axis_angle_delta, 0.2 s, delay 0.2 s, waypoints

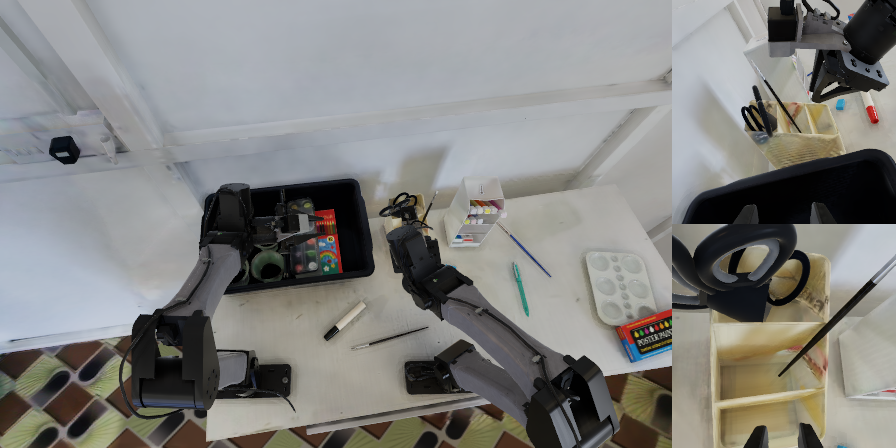R 285 -165 137, 76 -18 -62, 0 -96 28, 18. L 287 57 214, 17 -96 -21, -92 -8 -39, 29. Camera -89 15 900, 49 0 -87, -2 -100 -2

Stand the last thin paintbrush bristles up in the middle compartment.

right position: -3.8 2.1 -1.5; rotation: -0.38 0.51 0.77 23.4; gripper: 1.9
left position: 0.0 0.0 0.0; rotation: 0.45 -0.49 -0.75 0.2; gripper: 2.9
